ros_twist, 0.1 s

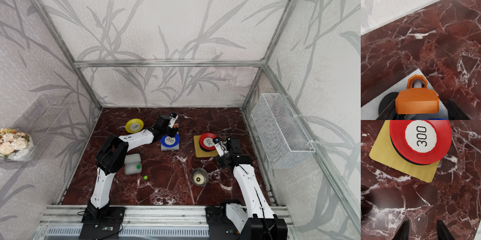R 257 -310 123, 48 -1 -88, 42 -87 24, 36. L 494 -29 73, 65 -40 -65, -54 -84 -2, 58. Camera -107 -85 905, 63 1 -78, 1 -100 -1

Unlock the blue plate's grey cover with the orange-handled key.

right_twist: {linear: {x: 0.000, y: 0.000, z: 0.000}, angular: {x: 0.00, y: 0.00, z: 0.00}}
right_gripper: {position: 0.036}
left_twist: {linear: {x: 0.011, y: -0.006, z: -0.007}, angular: {x: 0.00, y: 0.00, z: 0.00}}
left_gripper: {position: 0.056}
